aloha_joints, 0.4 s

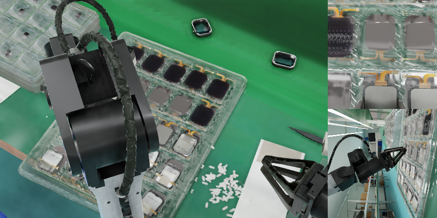R joints 17 109 20 84 -66 80, 254 81 121, 13 99 -3, 8 -4 -100, 24. L joints 52 99 46 -14 25 43, 271 384 26, 56 2 -83, 6 -100 1, 33. Camera -201 -10 864, 50 31 -81, 53 -85 0
[0.904, 1.725, 0.809, -0.245, 0.432, 0.747, 0.36, 0.296, 1.907, 0.343, 1.473, -1.147, 1.403, 0.25]

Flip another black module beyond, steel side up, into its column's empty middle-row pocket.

[0.904, 1.729, 0.809, -0.244, 0.432, 0.747, 0.52, 0.296, 1.907, 0.343, 1.473, -1.147, 1.403, 0.26]
